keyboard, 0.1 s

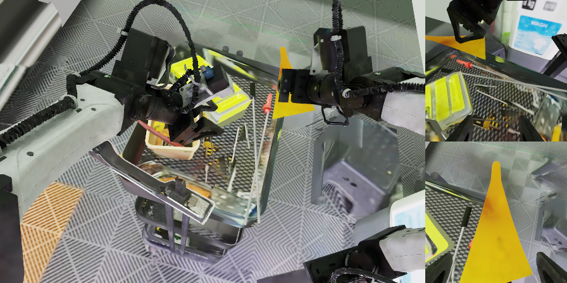R 268 509 427, -4 76 64, 100 2 4, 93. L 68 485 309, 84 52 15, 19 -2 -98, 52. Camera 639, 12 88 47, 99 -13 0

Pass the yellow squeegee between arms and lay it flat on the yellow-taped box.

R> a1 f1 w2
